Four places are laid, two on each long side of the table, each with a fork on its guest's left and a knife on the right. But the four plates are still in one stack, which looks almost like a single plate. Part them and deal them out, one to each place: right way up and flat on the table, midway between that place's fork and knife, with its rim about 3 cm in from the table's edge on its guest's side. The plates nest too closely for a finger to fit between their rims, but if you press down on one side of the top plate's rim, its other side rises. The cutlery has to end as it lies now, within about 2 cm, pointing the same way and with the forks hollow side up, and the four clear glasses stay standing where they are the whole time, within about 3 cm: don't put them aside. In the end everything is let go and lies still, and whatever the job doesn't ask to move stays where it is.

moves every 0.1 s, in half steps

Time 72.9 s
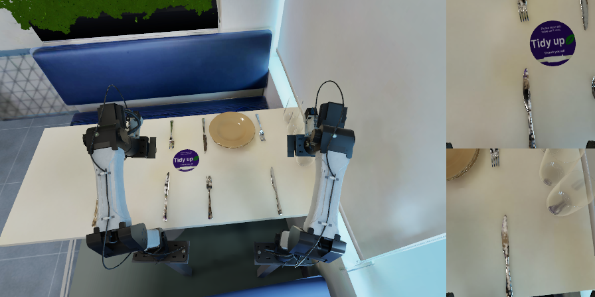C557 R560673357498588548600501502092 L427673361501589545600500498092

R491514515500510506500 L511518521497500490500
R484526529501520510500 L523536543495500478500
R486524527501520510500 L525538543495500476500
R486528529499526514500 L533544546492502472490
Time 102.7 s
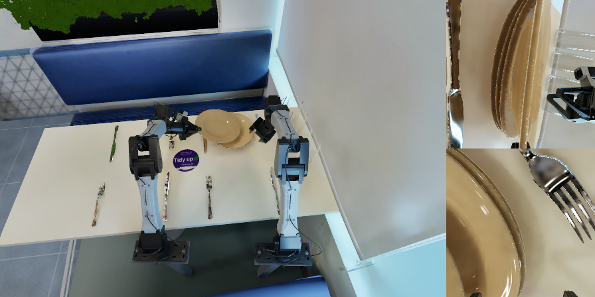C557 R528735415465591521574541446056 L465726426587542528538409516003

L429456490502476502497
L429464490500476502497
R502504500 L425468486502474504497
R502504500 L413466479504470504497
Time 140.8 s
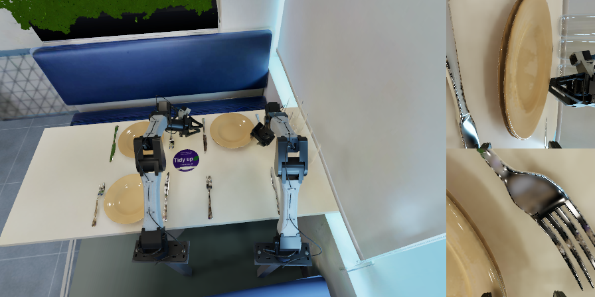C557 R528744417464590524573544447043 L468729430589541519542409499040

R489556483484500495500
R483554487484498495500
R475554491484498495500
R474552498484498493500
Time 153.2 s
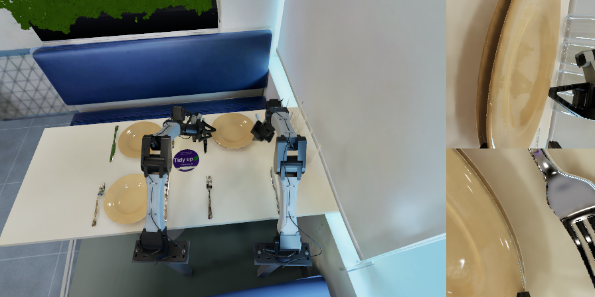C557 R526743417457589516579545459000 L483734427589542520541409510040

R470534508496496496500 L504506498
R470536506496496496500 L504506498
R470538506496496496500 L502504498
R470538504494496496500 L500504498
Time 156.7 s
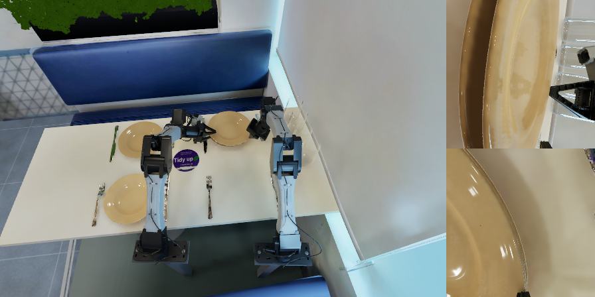C557 R522743420458589516580545460000 L484737427589539523538408509027

R517464491 L492484500492476504483
R526450494 L492478504494474504487
R532430496508512502500 L492472508494476504481
R536414496512522501500 L493466510496478504487
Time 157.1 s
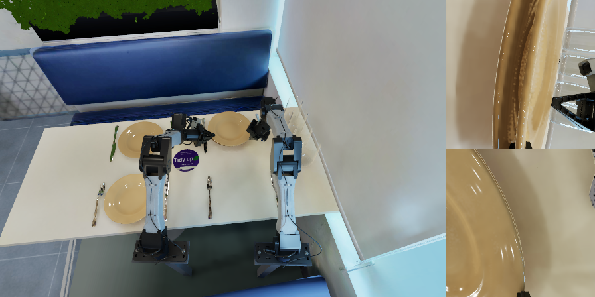C557 R522742417458590513580544458000 L483737426588539528536408513004

R543398487512534503500 L495460512498482506495
R549380483512542503500 L491476511494484508500
R555380483512548503500 L489468513496486508500
R555390481510548501500 L489456513498486508500
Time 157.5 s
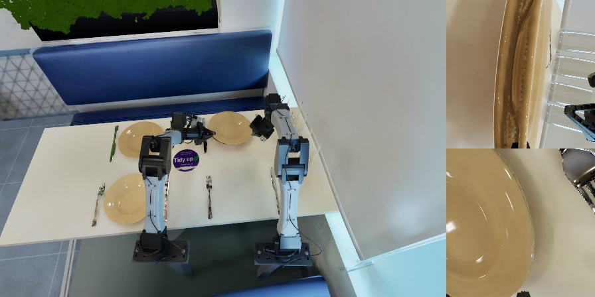C557 R525730416458587524570548448000 L484735426588539529535408516003

R553408479506544500500 L489440513501486510497
R551422479504540498500 L489426517502488508497
R547436483506534498500 L489422519504488508497
R543446485506528496500 L489422523508490506497
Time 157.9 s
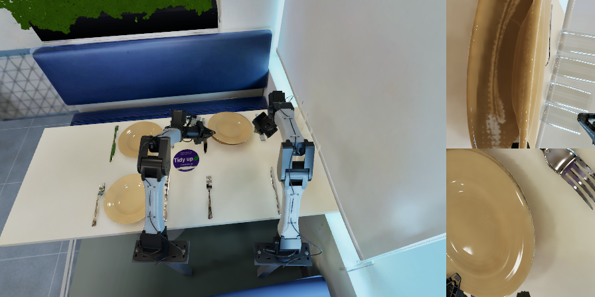C557 R527722415460587530561549438000 L484732425586542529537409521003

R539454490506520496500 L489430523510490505497
R538460492506516494500 L491436525512490505497
R535462490506512494500 L491440525512490505497
R535462490508510494500 L491440525512490505497
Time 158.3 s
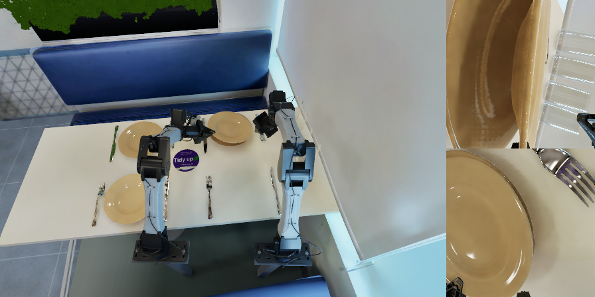C557 R527722415461587531559549436000 L484731425586542529537409521003

R536462492508510494500 L491440525512490505497
R533462490508510494500 L491440523512492505497
R530464494508508494500 L491446521512492503497
R518472497506504496500 L497456514510498501497
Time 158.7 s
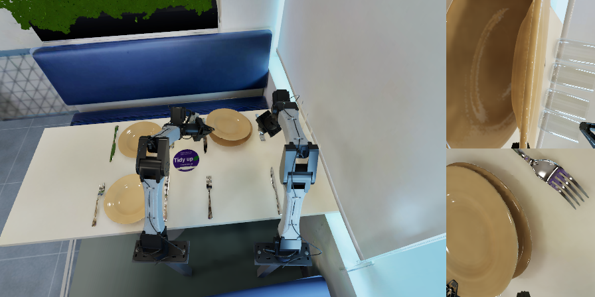C557 R531717414464587535557550435000 L483727427583544534539410521003

R506488498 L500466508508502498497
L500478504506504498497
R500504498 L502490498
R500504498 L502496494
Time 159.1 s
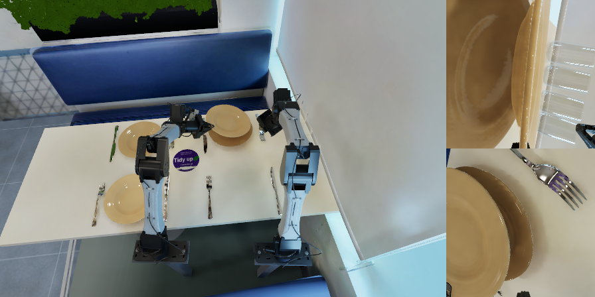C557 R532716414465587536557550435000 L482724428583543535539410519003

R498504498 L504498494
R498504498 L502498496
R498504498 L502498496
R498504498
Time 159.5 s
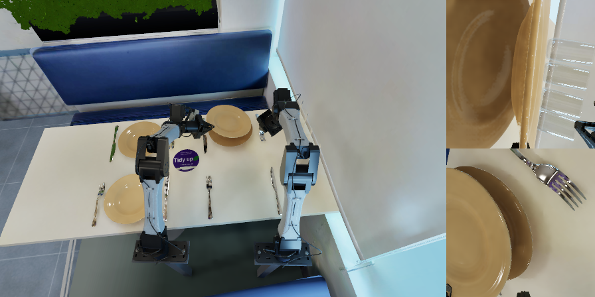C557 R532716414465587536557550435000 L483724428584543534539410518003

R498504500
hold
hold
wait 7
L506502472498494500497
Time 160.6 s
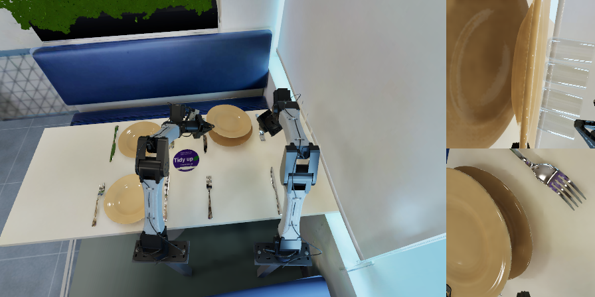C557 R532716414465587535557550435000 L483723428584542534539409516003

L513502443498488500497
L512506437494486500497
L518518429488484499497
L517530423486480501497
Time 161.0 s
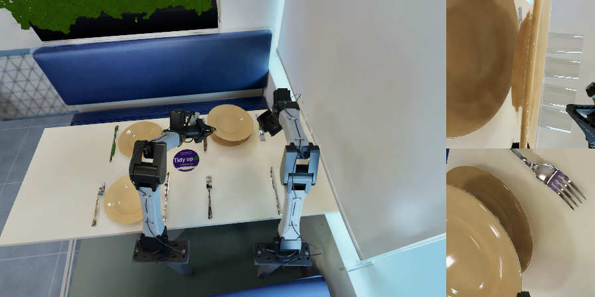C557 R532716414465587535557550435000 L485718418583539540537408512003

L515538413482476501497
L508536439482480501497
L507532444484478501497
L506532438486476503497
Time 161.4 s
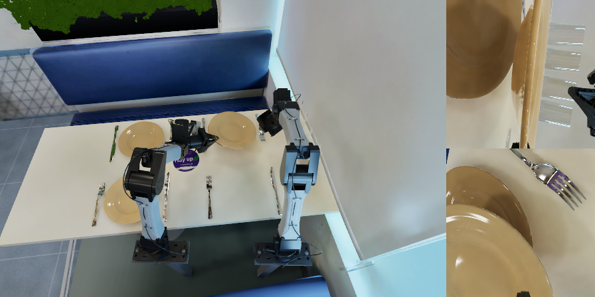C557 R532716414465587535557550435000 L488719406581539545535408516003

L509536421486472503497
L508532439486476503497
L505534442486476503497
L502536438486472503497
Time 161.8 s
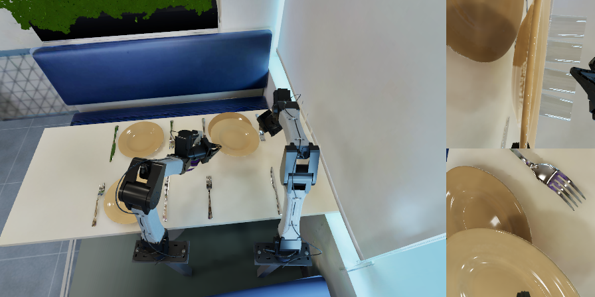C557 R532717414465587535557550435000 L492718394578539550534408519003

L506536426486470503497
L503534444488474503497
L499534448488470503497
R500500500 L497536444488468505497
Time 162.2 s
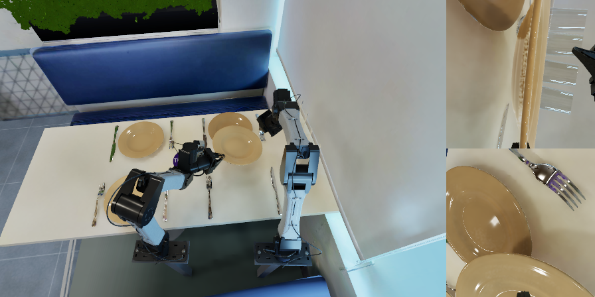C557 R532717414465587535557549435000 L495718382574539554533408522003

R498500500 L500536430488466505497
L495534450490470503497
R490506505 L491532454490466503497
R480512507 L491536448490464505497
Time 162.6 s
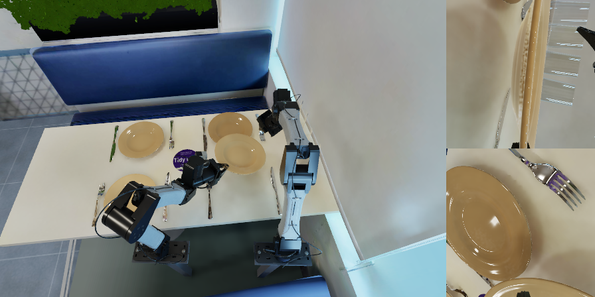C557 R532717414465587535557549435000 L499718370571539558531408525003

R475518512498500498500 L494536434490462505497
R475514510 L489532457492466504497
R463518516 L484534461494462504497
R454516527502502498500 L483540455494460506497
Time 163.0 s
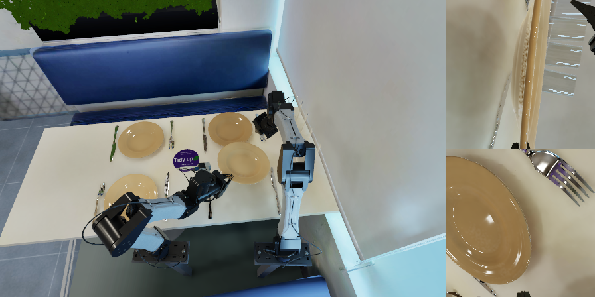C557 R527722414465588531558547433000 L503719358568540562529408527003

R442520534502502496500 L486544439492458506497
R454512529 L478538463494460506497
R454510531506504496500 L470544470496460506497
R452510539506504496500 L468554466496460506497
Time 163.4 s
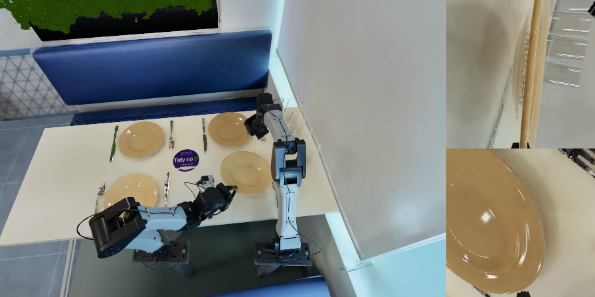C557 R519728417467590529559544432000 L507720346563541566527409530003

R448514541506504496500 L473560454496464508497
R458512531 L468550476498466506497
R467512526504504498500 L463554492500468508497
R476506530508504498500 L460558498501470510497
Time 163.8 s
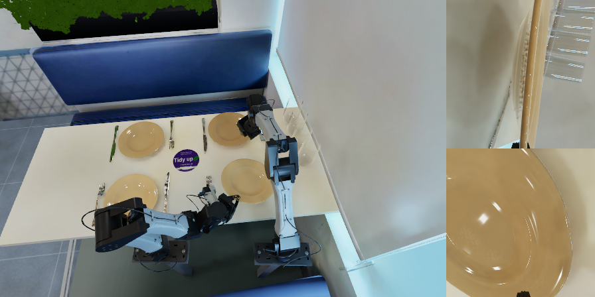C557 R512734419468591527560541432000 L509723338561540569523408532003

R478506531508504500500 L464564494499474512497
R478506527506502500500 L464560496501476512497
R479500525508502500500 L462552502501478512497
R485496523508502500500 L460548508501478514497
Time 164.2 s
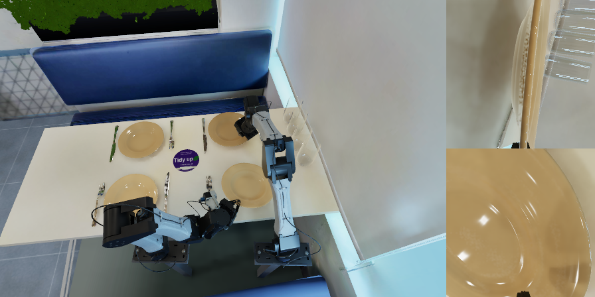C557 R510738421469591527560541431000 L509726336559540570523409533003

R487496521508502500500 L461544512503480512497
R487498521508500500500 L463544512503482512497
R487500521508500500500 L463544510503482514497
R487500521508500500500 L460546508501484516497
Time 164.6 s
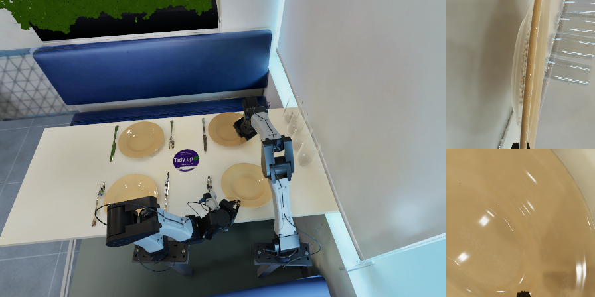C557 R509740422469591527560541431000 L509727336559540571522408533003

R487496521508500500500 L463542510501484514497
R491492519508500500500 L463540510501484514497
R491486519508502500500 L463540510501484514497
R493482516508502500500 L463540510501484514497
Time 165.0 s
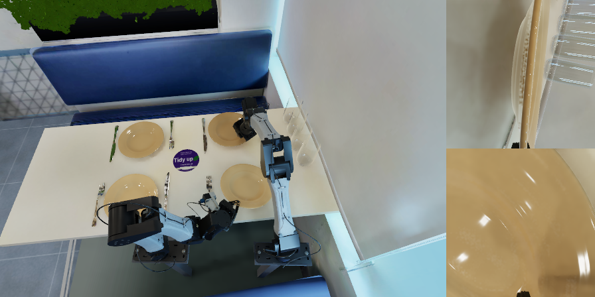C557 R509741422469591527560541431000 L508730336557542571524409534003

R493482516508500500500 L467532510503486510497
R491482517508500500500 L477516509504488506497
R493486514506500500500 L486504507502492504497
R496494508 L494500504
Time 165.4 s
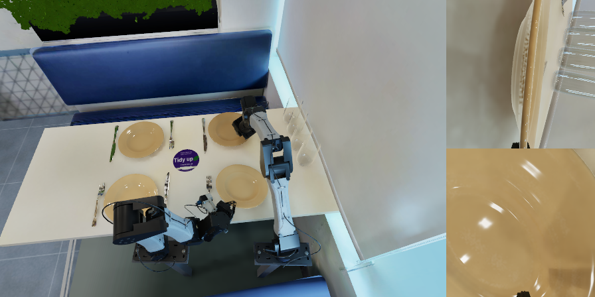C557 R508739424469590530560543432000 L504733337551543574526410535003

R500500502
L502496502
L502496500
L504496500
L504496500
L504496500
L504496500
L504496500
L504494500
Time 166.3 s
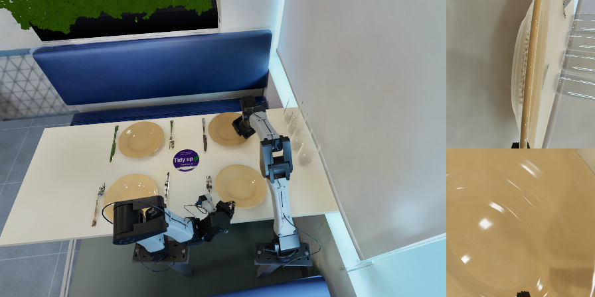C557 R508739425470590530560543432000 L504733337550544575526410535003

L504494500
L504494500
L504496500
L504498500
L504498500
hold
L504498500
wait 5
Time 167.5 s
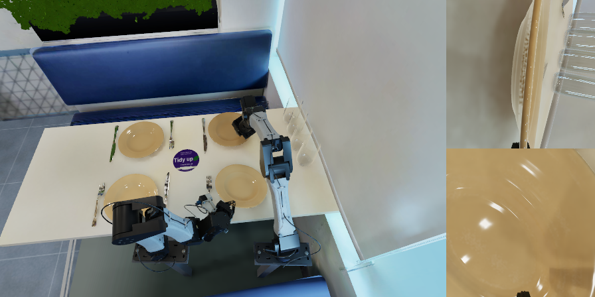C557 R508739425470590530560543432000 L504732337551543574526410535003

hold
R498512500 L502502502
R498524500 L506504502
R498536498 L506510500502500500514
R501548490 L504518500
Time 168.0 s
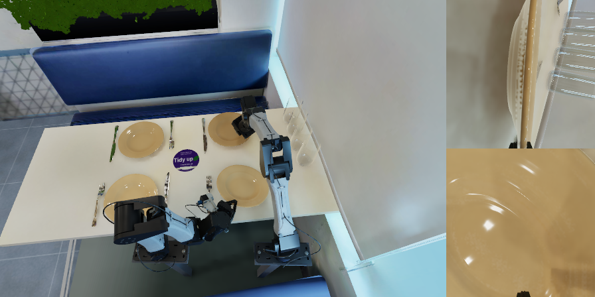C557 R507740426469589533559545433000 L506731337553541575522409534010

R501550486494500498500 L496530496500500506508
R501544484494500498500 L488538495498498508500
R505542482492500496500 L484542493499498510511
R509544477488500497500 L479544491499498510511
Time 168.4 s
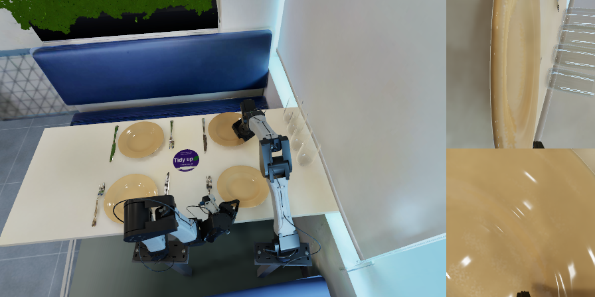C557 R507745425469590532559544433000 L508733337554539575521408533023

R511546475488502495500 L475544489497498510515
R514548473486502493500 L469546490497498512510
R516546471486502493500 L463540484497498512505
R520546469486502493500 L457536477497498514500
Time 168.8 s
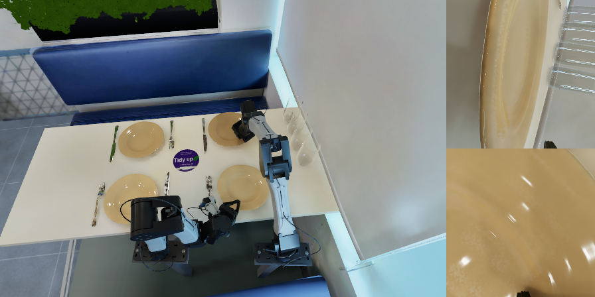C557 R507746425469590531559544432000 L508734335554539575521408532035

R522546463486502493500 L452520471497498512500
R524546459486502493500 L450502469496500508500
R525544454484502493500 L455472477498504504500
R527544452483502491500 L461460484498508504500
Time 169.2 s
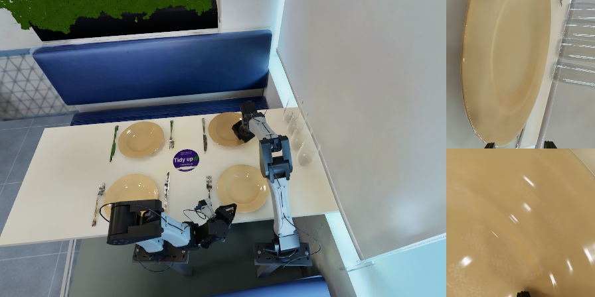C557 R507746425469589533559545433000 L504730331555540573524408532035

R529544450481502491500 L465448492498510504511
R533544450481502491500 L472448498498514506511
R531544452484502493500 L478442505498512506528
R531542454484502493500 L485434509500510504523
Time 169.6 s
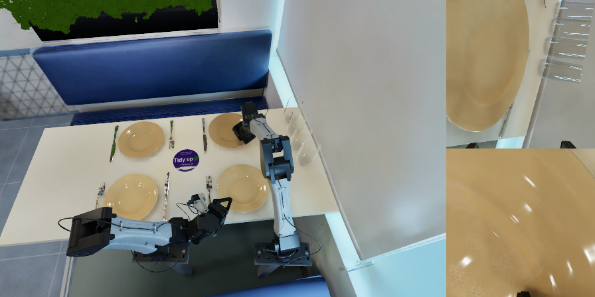C557 R508746423469589533559545433000 L499718331557541571525409532062

R530542458484500493500 L487438509500508504534
R528540462484500493500 L485444511498508504524
R520526471488500495500 L489466509498506506511
R515512479492498496500 L494482504498506506500
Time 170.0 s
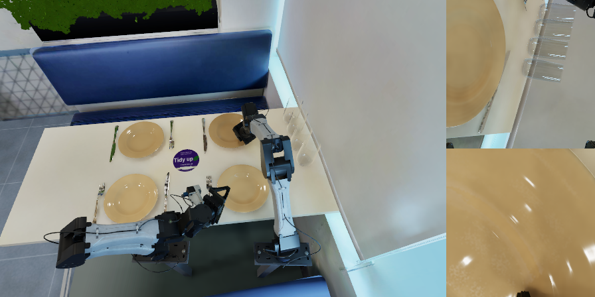C557 R508746423469589533559545433000 L496706333559539571524408531091

R513500483494498498500 L498504498496506508500
R509488485496498498500 L498514498496506508500
R509470487 L498518498496504508500
R509452487 L498518500498504508500
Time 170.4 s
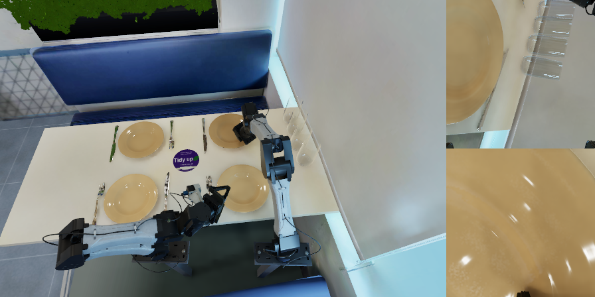C557 R509746421469590530559543432000 L496705333560539570524408531091

R510424493 L498518500498502508500
R508398502 L498518500496502508500
R514378499514506503520 L498518500496502508500
R522368493522514507520 L498514500498502506500
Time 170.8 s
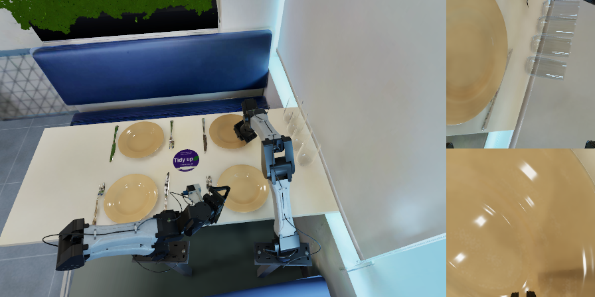C557 R509739419470592527559540430013 L496707333559541569527409531091

R523382487520516507513 L500506500
R527398478516520505536 L500504498
R527422476510520505535 L498504500
R526438472508518504516 L498504500
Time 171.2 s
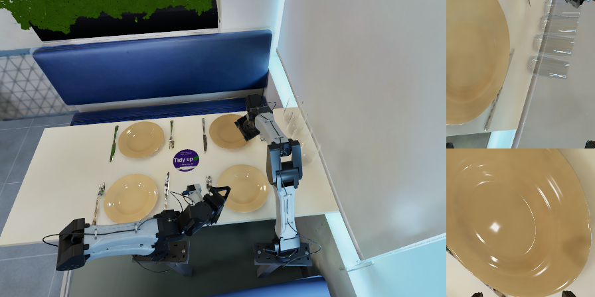C557 R511726416470589535552546428054 L496707333559542569528409531091

R525442480508516504500
R523442483508514504530
R521444485508512504530
R519450485508510502514
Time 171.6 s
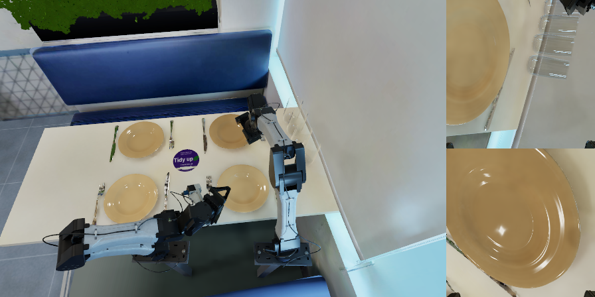C557 R513722414471588538547548426084 L496707333559542569528409531091

R519452485508510502500
R517454487508510502500
R517456487508508502500
R517456489508508502507
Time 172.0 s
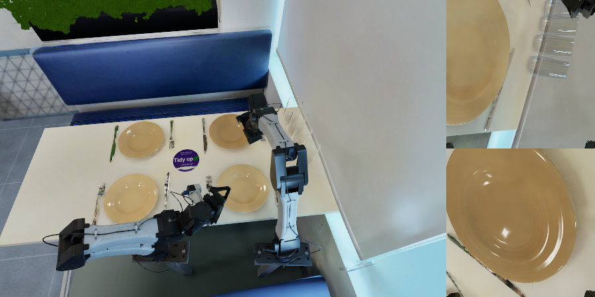C557 R514719413471587540545549425086 L496707333559542569528409531091

R517456487508508502507
R515460489508506500500
R515464491508506500500
R514468493506504500500
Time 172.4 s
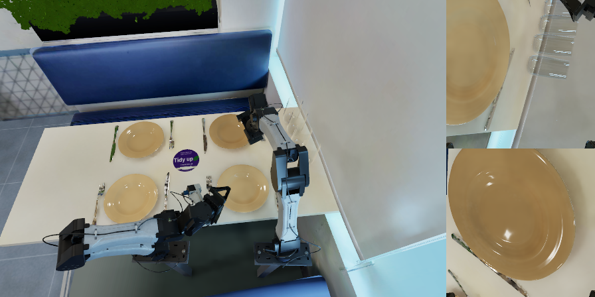C557 R515718413472587541543550425091 L496707333559542569528409531091

R512470493506504500500
R512470493506502500500
R512470493506502500500
R510474493
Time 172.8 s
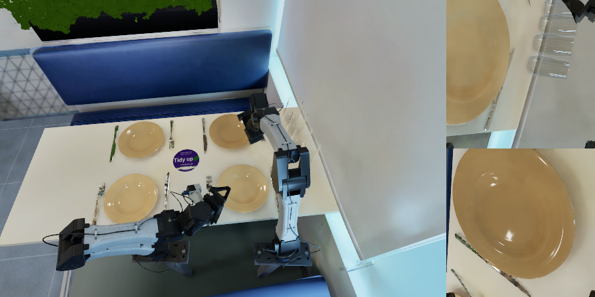C557 R515715413472586543543551426091 L496707333559542569528409531091

R508484496
R504498496
R502506498
R500506498
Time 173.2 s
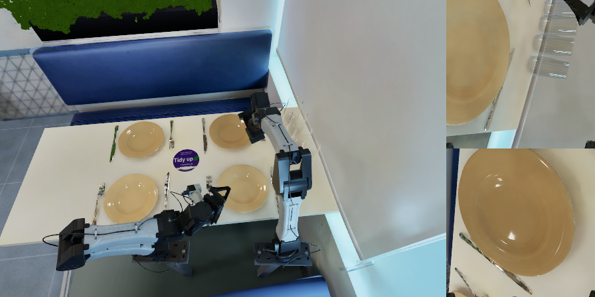C557 R516714412472585544542552426091 L496707333559542569528409531091

hold
hold
hold
hold
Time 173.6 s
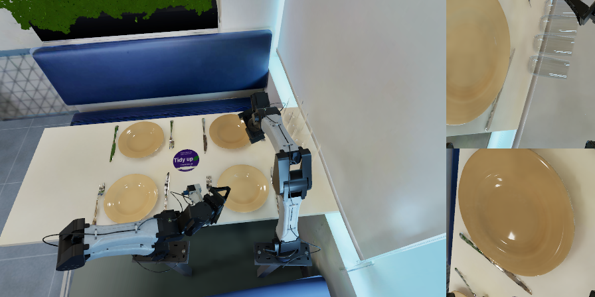C557 R516714412472585544542552426091 L496707333559542569528409531091

hold
hold
hold
hold
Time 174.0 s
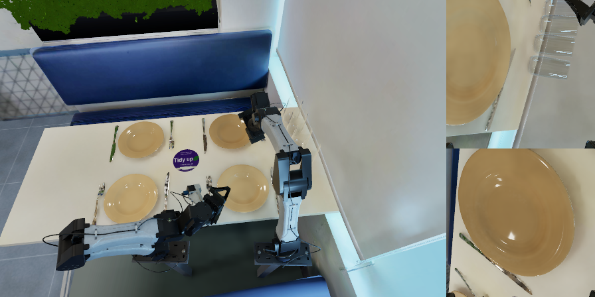C557 R516714412472585544542552426091 L496708333559542569528409531091

hold
hold
hold
hold
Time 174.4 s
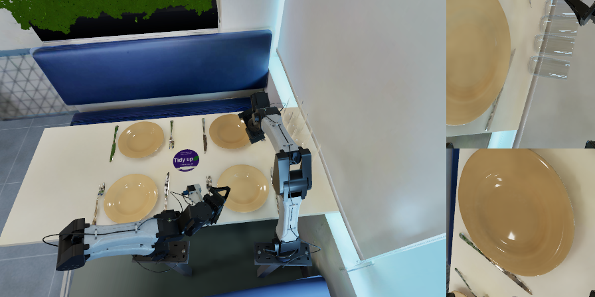C557 R516714412472585544542552426091 L496708333559542569528409531091

done
